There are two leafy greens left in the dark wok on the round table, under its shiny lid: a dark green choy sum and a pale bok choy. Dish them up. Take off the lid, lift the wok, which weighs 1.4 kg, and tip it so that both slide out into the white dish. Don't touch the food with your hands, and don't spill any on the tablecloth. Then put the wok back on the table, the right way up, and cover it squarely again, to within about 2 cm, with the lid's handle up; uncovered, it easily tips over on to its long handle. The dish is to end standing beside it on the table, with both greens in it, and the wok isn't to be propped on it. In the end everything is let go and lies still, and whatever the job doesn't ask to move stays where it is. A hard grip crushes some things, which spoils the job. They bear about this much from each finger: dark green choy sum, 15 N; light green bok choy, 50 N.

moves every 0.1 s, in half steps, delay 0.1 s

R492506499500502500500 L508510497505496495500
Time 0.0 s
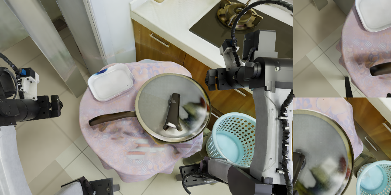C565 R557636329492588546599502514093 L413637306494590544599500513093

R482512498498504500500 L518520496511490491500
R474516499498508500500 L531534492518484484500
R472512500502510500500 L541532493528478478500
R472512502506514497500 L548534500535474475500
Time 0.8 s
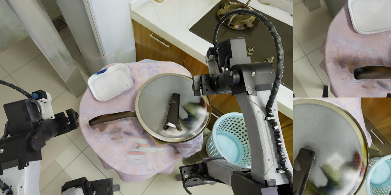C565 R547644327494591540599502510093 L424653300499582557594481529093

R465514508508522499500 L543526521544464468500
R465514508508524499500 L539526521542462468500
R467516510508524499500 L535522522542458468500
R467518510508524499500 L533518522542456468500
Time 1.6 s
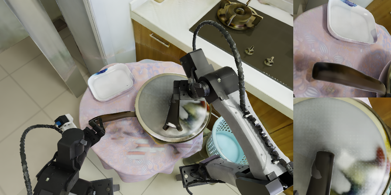C565 R533652325501592539600500497093 L443670300502560580575446538093

R463524513504522500500 L519508520546446464500
R461526511506522497500 L517506520548444462500
R461526509506522497500 L517504522548444462500
R475518511506518497500 L517506524548446462500
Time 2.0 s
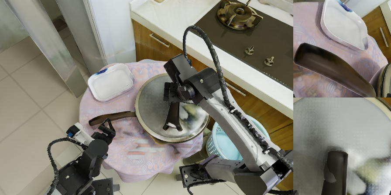C565 R526657325504593537599500490093 L450677301496547588561431540093

R492506513506514499500 L519502526549448460500
R502498514508512499500 L520496528549450458500
R503496512506508499500 L517488526547456458500
R503496510506506497500 L515482522545462460500
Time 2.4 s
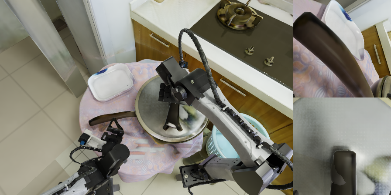C565 R524659325506593537599500484093 L457685305482534592544419539093

R503496510506504497500 L506476513536472467500
R501498510 L503478510531478474500
R499498506 L503484508526480479500
R499498504 L505494505520482485500
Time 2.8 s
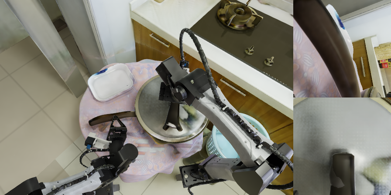C565 R524659326508592538598499482093 L459684307476525594530410531093

L505498505517484488500
L507492505517486488500
L511490507516486486500
L511490507517488488500
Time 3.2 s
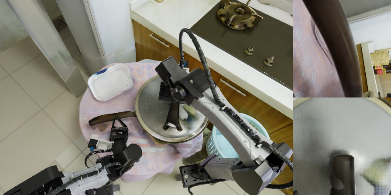C565 R524659326508592539598499482093 L460686308472521594524407528093

L507488505513490492500
L500488502509492495500
L498486500508494497500
L498488500506494499500
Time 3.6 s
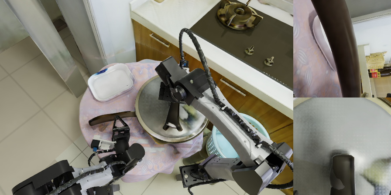C565 R524659326508592539598499482093 L462686308470518594520405525093

L498490498504496500500
L498494498
L498496498
hold
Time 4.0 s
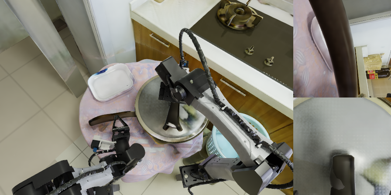C565 R524659326508592539598499482093 L462685308469517594518404523093

hold
hold
hold
hold
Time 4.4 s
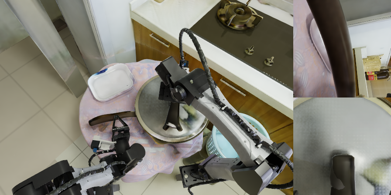C565 R524659326508592539598499482093 L461685308469516594518404522093

hold
hold
R500526504500500500482 L503504524500492500473
R501546506500500500482 L504506546500486500473
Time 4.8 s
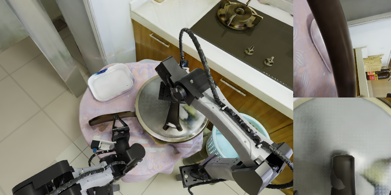C565 R524658326508592539598499482089 L461685308468516594519405523087

R503548506498500500490 L504508544500486500485
R505550505 L498506545500486500500
R501542510 L497506539500488500500
R503546508 L497508543500488500500
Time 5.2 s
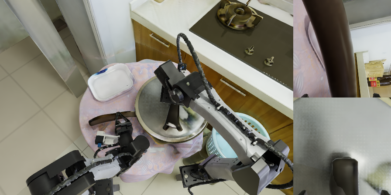C565 R524665327508592539598498483076 L463686316461516591517405524066

R505540507 L496508535500490500500
R505534507 L496508529500492500500
R505530505 L495506525500492500500
R506530503 L495506525498492500500
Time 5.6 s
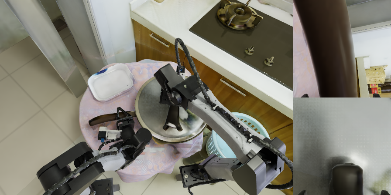C565 R524670328508592539598498483076 L463687320457516589516404525066

R506528503 L495508523498494500500
R506528503 L493510521498492502500
R506530501 L490516519496492502500
R508526499 L492512515498494502500
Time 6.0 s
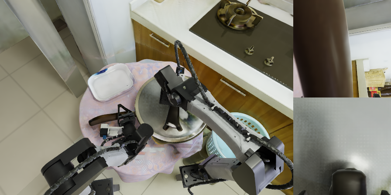C565 R524672329508591540599499483076 L464687323455516588514404525066

R508522497 L489510509
R508516497 L488510503
R508516497 L488508503
R507516495 L488506503
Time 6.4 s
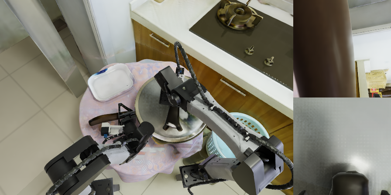C565 R523673329508591540599499483076 L464687324454516587514404525066

R509516495 L488506503
R507512495 L490506501
R504506498 L494506501
L496504499
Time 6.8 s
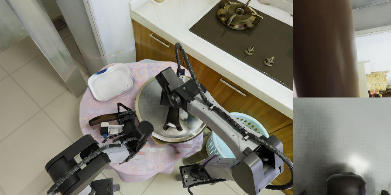C565 R524675329508592538598499482076 L463687325453516587514404525066

L498504498
L498504498
hold
hold
hold
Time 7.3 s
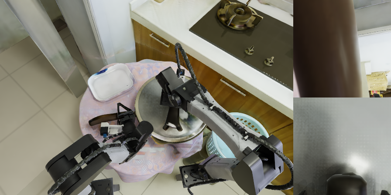C565 R524675329508592538598499483076 L463688325453516587515404525066

hold
hold
R500498500502500500460 L500500500498500500460
R500498500502500500460 L500500500498500500460
R500498500502500500460 L500500500498500500460
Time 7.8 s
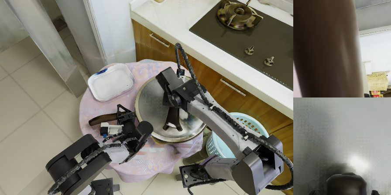C565 R525675328508592538599498483045 L463689325453517587515405526035

R498498500502500502460 L500494500502500500466
R498498500500500502460 L500494500502500500466
R498498500500500502460 L500494500502500500466
L500494500
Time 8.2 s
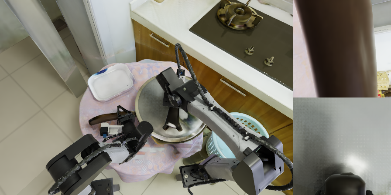C565 R525675328508592539599498483045 L463689325453517587515405526035

L500494500
R498474500 L500494500
R500450502 L500494500
R511424507500506502490 L500494500
R522400515502510502490 L500494500
R520404528508512501490 L500494500
R539420537512518500490 L500492512498506502490
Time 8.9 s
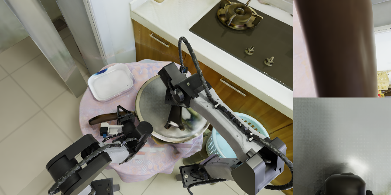C565 R527668327509594534598498481045 L463689325453517587515405526035

R557442539510524499490 L501488522498512502490
R571452539508528497490 L500486528496516502490
R578452543508532497490 L503480540495522505490
R578448543512532499490 L508476551493528505490
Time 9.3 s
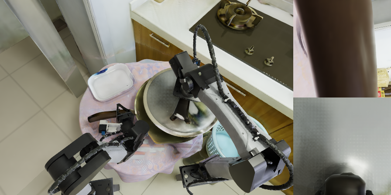C565 R537663331514594531594497466045 L462688328457517589518405527035

R574450543514530498490 L511474553493532505490
R579454534514530498490 L517472558493536505490
R582458526514532496490 L526472561493540505490
R583460522514532496490 L532470561495544505490
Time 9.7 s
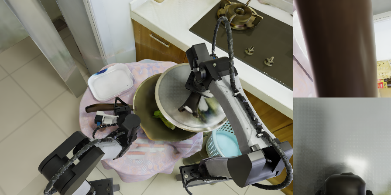C565 R548661334518594529588497453045 L460686334466520592522407529035

R587460517514532496490 L542468565495548505490
R591458517514532496490 L551466566495552505490
R591456517515532494490 L557466567495552505490
R593456517515532494490 L563466567495554505490
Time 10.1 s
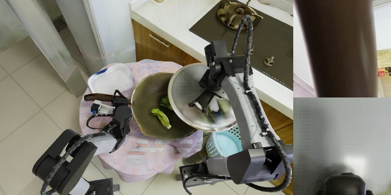C565 R564661333524594523576497435045 L460684344480524595528409529035

R593458517513532494490 L569466566495556505490
R593462517513532492490 L572468561497558504490
R592464511513532492490 L578470561496560502490
R591466505511532493490 L582470560496560502490
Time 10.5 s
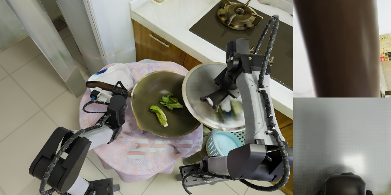C565 R576660332528594520565497424045 L463681352493527596535410527035

R589464505513530490490 L582474558496558502490
R591462499513530490490 L588470556496558502490
R590462491513530490490 L591468553498560502490
R587462487513530488490 L593466551498560500490
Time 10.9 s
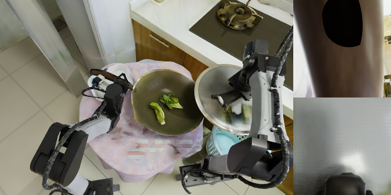C565 R589661329530594514551496414045 L467678362509530595542412524035

R588462481513530488490 L595458547498560500490
R588462477511530489490 L598450542500560502490
R586464477511528489490 L595444536500558502490
R562462492511518489490 L580424524502550504490
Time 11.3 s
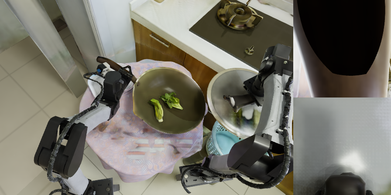C565 R601660322532594509535496406045 L474675370525534591549415519035

R537464507510508487490 L562404512504542503490
R523464519510502487490 L549394504506534503490
R519464522510500487490 L528378498508528501490
R519464522510500487490 L510356497514522498490
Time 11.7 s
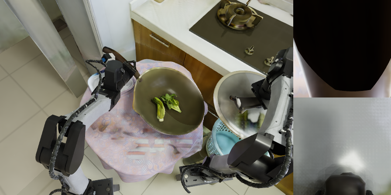C565 R605660319533594506529496404045 L478672373533541585558420516035

R519464522510500487490 L499344494518518496490
R517466520509500489490 L504348498521516489490
R514476514507500491490 L514356500524514483490
R509488507503500494490 L510336503528512480490
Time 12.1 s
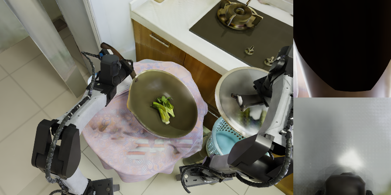C565 R606657321536593510529499404045 L475669372532549581566427518035

R506498501 L517338504530512478490
L519340506531512476490
L523342507533510472490
L527346509532510470490
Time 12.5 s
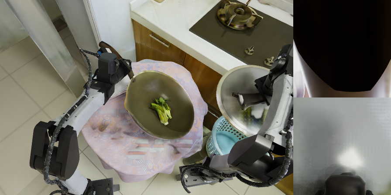C565 R607656322538592510528499404045 L473668371531552580569430519035

L527346509532510470490
L527346509532510470490
L527348509532510470490
L528358511530508468490
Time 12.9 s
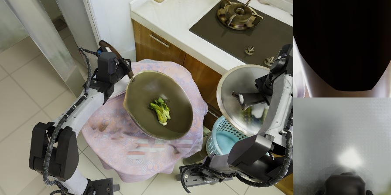C565 R608656322538592511528499404045 L473666371531551580570431517035

L515358508527506470490
L507364505522504469490
L506390501517504472490
L504414498509502477490
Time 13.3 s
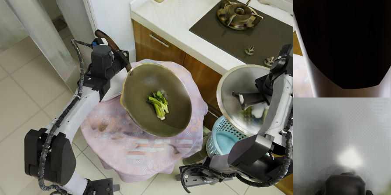C565 R608656322538592511529499404045 L471652372533542585569429509035

L504438498503502479490
L504454498502502482490
L506458497502502482490
L506452497504502481490
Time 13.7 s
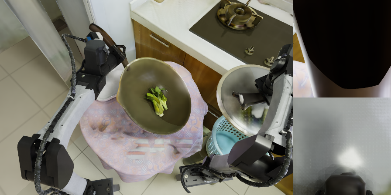C565 R608656322538592511529499404045 L469646372532541585569429508035

L506444499508502481490
L508436501509502479490
L508432501511500478490
L508434501509502479490
